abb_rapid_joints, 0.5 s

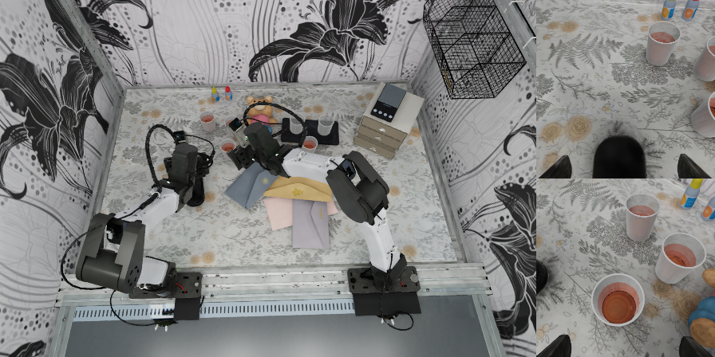R joints 44 124 85 3 0 0, 417 106 94, 57 57 -59, 71 -71 1, 78. L joints -16 80 35 5 -18 -16, 368 259 113, 80 12 -59, 14 -99 -1, 76. Camera -166 21 995, 46 -1 -89, -3 -100 0
T_ROB_R: MoveAbsJ [44.3,123.7,84.6,2.9,-0.2,0.1], vmax, fine, tool0;
T_ROB_R: g_MoveTo 77.8;
T_ROB_L: MoveAbsJ [-15.5,79.8,34.6,5.4,-18.1,-16.3], vmax, fine, tool0;
T_ROB_L: g_MoveTo 75.5;

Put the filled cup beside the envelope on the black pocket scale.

T_ROB_R: MoveAbsJ [45.3,134.3,93.1,4.8,0.4,0.6], vmax, fine, tool0;
T_ROB_R: g_MoveTo 71.4;
T_ROB_L: MoveAbsJ [-15.5,79.8,34.6,5.4,-18.1,-16.4], vmax, fine, tool0;
T_ROB_L: g_MoveTo 75.8;
